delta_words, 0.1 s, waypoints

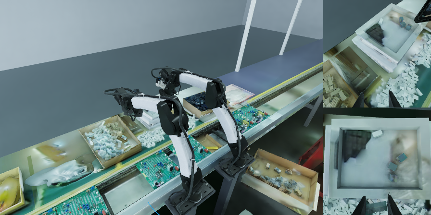R 12 657 1059, -32 88 36, 77 1 64, 28. L -142 638 889, 12 67 73, 99 0 -16, 32. Camera 824, 0 56 83, 100 0 0

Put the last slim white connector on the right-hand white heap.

R right 26 up 10 near 17 tipleft 1 close 6 L left 1 up 1 tipaway 0 close 1
